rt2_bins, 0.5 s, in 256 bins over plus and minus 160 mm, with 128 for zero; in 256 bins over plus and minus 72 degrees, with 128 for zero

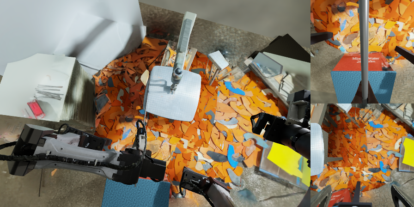R 279 -350 200, 46 1 -89, 2 -100 0, 93. L 39 12 -9, 7 2 -100, 22 -98 0, 4. Camera 109 -34 655, 25 8 -97, 32 -95 0

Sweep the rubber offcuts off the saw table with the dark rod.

0 128 128 128 128 128 128 0 108 150 141 127 127 123 255
